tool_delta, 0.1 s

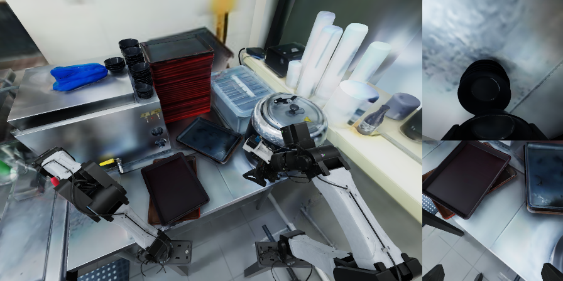R 147 536 339, -61 72 32, 47 1 88, 86. L -476 717 318, 0 100 1, 52 -1 85, 61. Camera 829, 1 76 65, 100 -2 0

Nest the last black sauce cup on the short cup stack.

R500500500500500500501 L502495505501499500488
